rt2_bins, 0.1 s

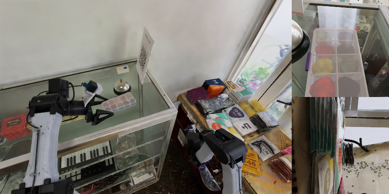R 367 -343 66, 56 -83 -7, 4 -6 100, 46. L 320 205 394, 34 -85 -40, -92 -40 6, 84. Camera -70 59 862, 69 -2 -73, -3 -100 0

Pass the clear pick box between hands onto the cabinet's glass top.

0 129 126 128 128 128 128 135 126 132 134 127 126 131 28
